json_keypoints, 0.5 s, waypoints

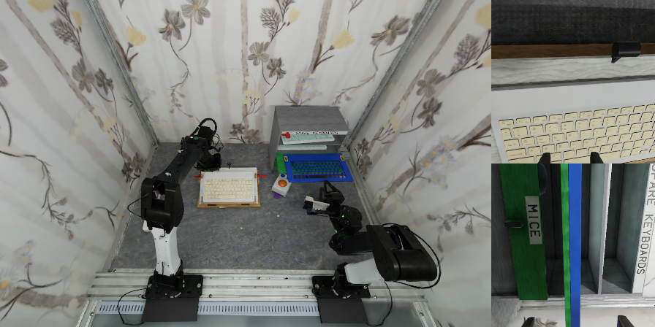R 343 -282 168, 99 13 1, -1 0 100, 49. L 446 189 146, 28 -21 -94, -1 -98 21, 25. Camera -107 61 878, 63 -1 -78, 0 -100 2
{"right": {"points": [223.9, -298.5, 167.4, 343.2, -282.5, 134.1, 342.5, -282.4, 202.8]}, "left": {"points": [412.7, 214.0, 259.0, 445.6, 167.5, 151.1, 446.1, 211.0, 141.6]}}

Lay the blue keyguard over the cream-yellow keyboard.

{"right": {"points": [223.9, -298.5, 167.5, 343.2, -282.5, 133.7, 342.5, -282.4, 203.5]}, "left": {"points": [392.9, 248.8, 271.4, 431.4, 221.0, 159.0, 430.9, 265.5, 156.6]}}
